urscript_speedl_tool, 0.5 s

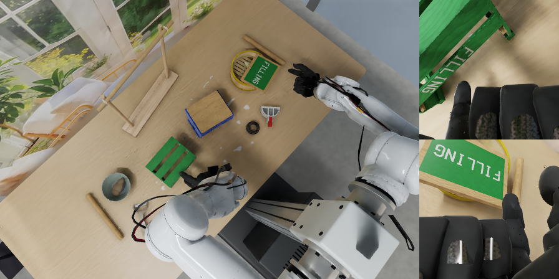R 334 962 477, -50 -6 86, 6 -100 -3, 26, tips -6 -134 177, 0 -180 182, 3 -140 115, 13 -136 104, 23 -130 90. L -71 1044 82, -81 14 57, 11 99 -9, 60, tips -45 117 185, -43 198 187, -9 137 114, 2 136 103, 13 133 91. Camera 1130, 1 98 20, 100 -1 0

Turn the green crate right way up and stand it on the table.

speedl(in_tool([0.000, 0.000, 0.000, 0.00, 0.00, 0.00]), a=5) # right
rq_move(177) # right
set_thumb([0.000, 0.000, 0.000]) # right
set_index([0.000, 0.000, 0.000]) # right
set_middle([0.000, 0.000, 0.000]) # right
set_ring([0.000, 0.000, 0.000]) # right
set_little([0.000, 0.000, 0.000]) # right
speedl(in_tool([0.000, 0.000, 0.026, 0.00, 0.00, 0.00]), a=5) # left
rq_move(83) # left
set_thumb([0.000, 0.000, 0.000]) # left
set_index([0.000, 0.000, 0.000]) # left
set_middle([0.000, 0.000, 0.000]) # left
set_ring([0.000, 0.000, 0.000]) # left
set_little([0.000, 0.000, 0.000]) # left
